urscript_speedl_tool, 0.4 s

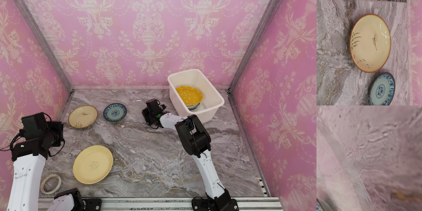R -81 864 618, -47 66 59, 41 75 -52, 20. L -439 654 386, -22 68 69, 8 -70 71, 29. Camera 883, 0 78 62, 100 0 0

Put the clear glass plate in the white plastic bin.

speedl(in_tool([0.001, -0.008, 0.003, 0.02, 0.00, 0.00]), a=5) # right
rq_move(255) # right
speedl(in_tool([0.000, 0.000, 0.000, 0.00, 0.00, 0.00]), a=5) # left
rq_move(174) # left
